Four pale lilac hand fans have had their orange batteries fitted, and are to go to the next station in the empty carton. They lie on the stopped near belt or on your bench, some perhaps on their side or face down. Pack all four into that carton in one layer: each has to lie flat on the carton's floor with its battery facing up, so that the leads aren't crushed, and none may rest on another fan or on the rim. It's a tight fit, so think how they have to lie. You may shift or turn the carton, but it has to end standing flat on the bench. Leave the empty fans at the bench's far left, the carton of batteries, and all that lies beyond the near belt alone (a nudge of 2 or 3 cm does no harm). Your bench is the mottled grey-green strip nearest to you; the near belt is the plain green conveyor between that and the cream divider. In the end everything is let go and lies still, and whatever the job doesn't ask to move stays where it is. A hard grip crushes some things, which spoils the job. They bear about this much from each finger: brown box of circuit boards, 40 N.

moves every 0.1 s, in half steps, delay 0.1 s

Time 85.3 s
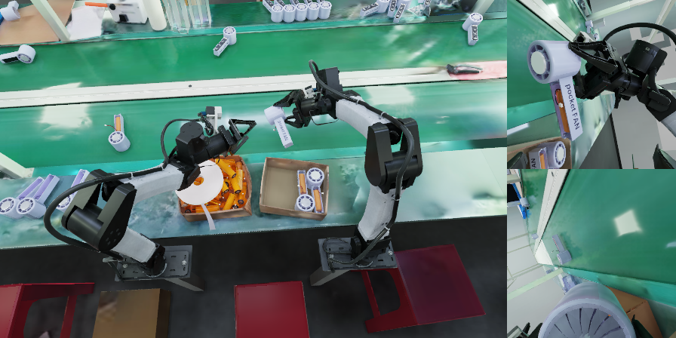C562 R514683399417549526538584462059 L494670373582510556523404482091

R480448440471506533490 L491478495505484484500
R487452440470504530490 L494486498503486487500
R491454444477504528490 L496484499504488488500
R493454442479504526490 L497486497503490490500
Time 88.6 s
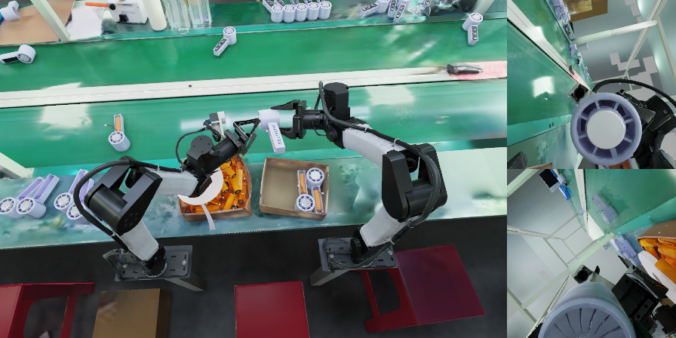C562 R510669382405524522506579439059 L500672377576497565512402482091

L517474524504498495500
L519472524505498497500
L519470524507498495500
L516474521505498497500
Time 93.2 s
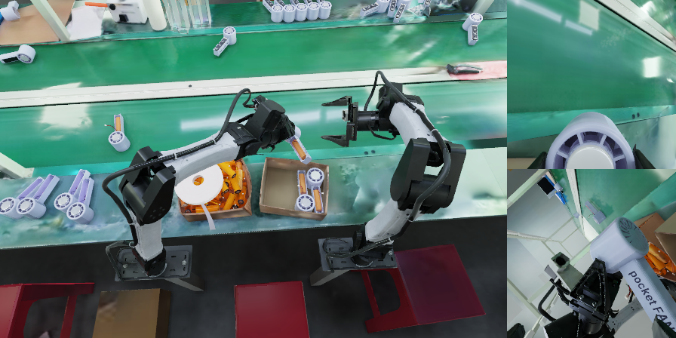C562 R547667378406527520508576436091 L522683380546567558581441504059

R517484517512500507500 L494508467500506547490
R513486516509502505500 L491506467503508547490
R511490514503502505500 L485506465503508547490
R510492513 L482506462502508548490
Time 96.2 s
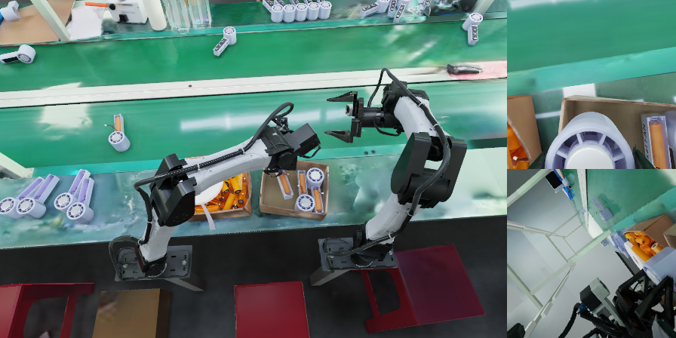C562 R550665381405523521506580440091 L515691361502587549600503492059

L514506489
L510506498
L503510505
L501518508503496497490
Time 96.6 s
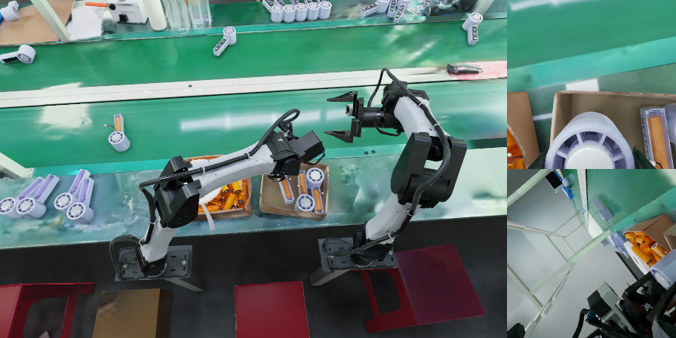C562 R550665381405523521506580440091 L517693358501586550599505489059

L498530506
L496534505
L496536505
L498534506
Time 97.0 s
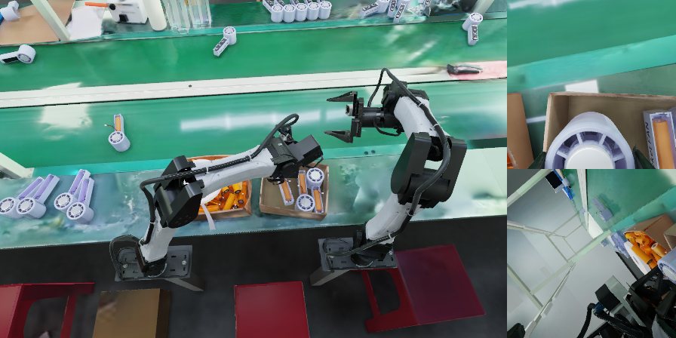C562 R550665381405523521506580440091 L516699358501586551599505489059

L501532506
L502532507501498498490
L517530504500508497490
L532528502498520499490
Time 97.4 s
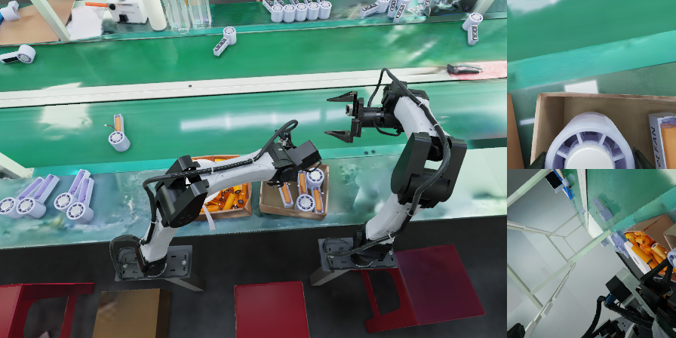C562 R550665381405523521506580440091 L517704359502586551599505489059

L540522499498526499490
L542518493497528500490
L536514491496526502490
L535512492496524499490
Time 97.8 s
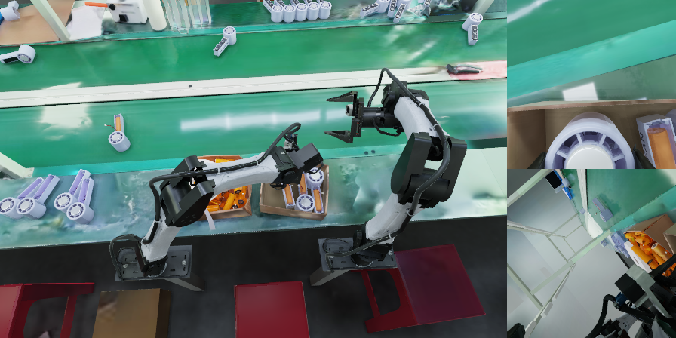C562 R550665381405523521506580440091 L522708359507586551597506477059

L534504497497520497490
L533500498498516496490
L528498497498512496490
L526498500498508493490
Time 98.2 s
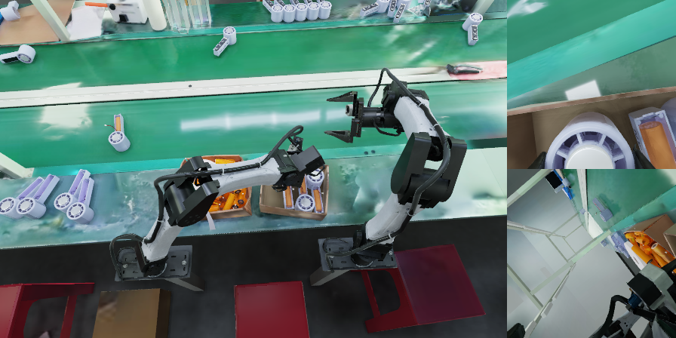C562 R550665381405523521506580440091 L524711358508587549595508469059

L522496502499504492490
L520496504500502490490
L514500501499502492490
L510502500497502495490
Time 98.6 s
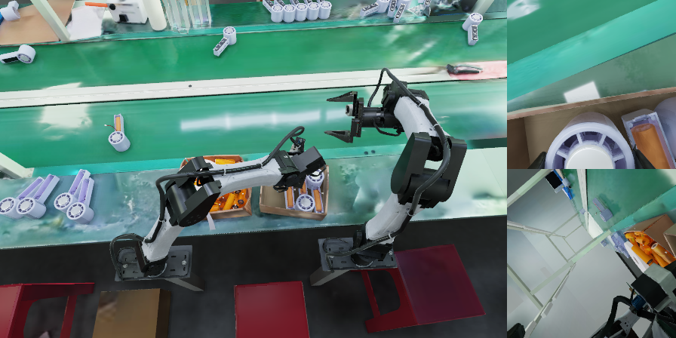C562 R550665381405523521506580440091 L526711359511586550595506468059

L505504497
L507502498
L507502498
L507502498
L507502498
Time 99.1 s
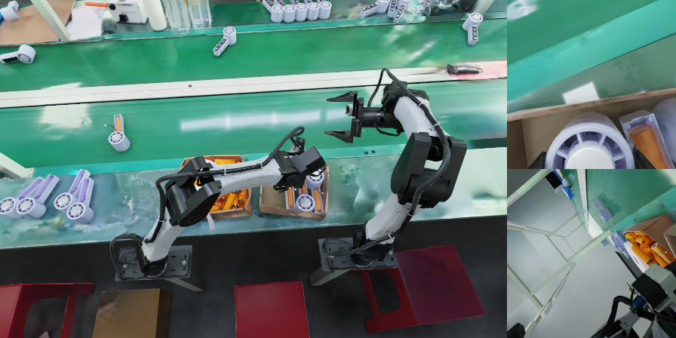C562 R550665381405523521506580440091 L526711358511586550595506468059

L506500499
L504498501
L503496503
L503496503
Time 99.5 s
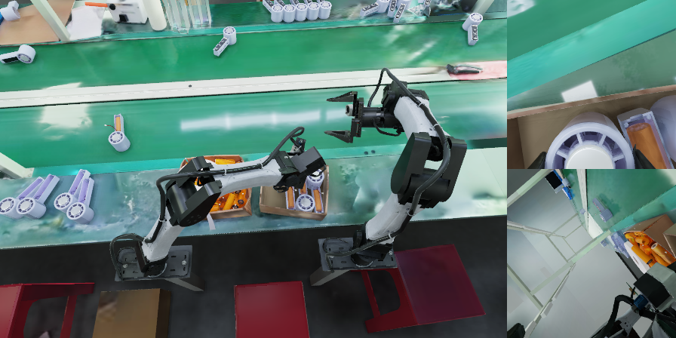C562 R550665381405523521506580440091 L526712358512586549594505467059

L504496501
L504496501
L504498501
L503500500498500499522
L503502497498500499522
L503496500500500500518
L500490503
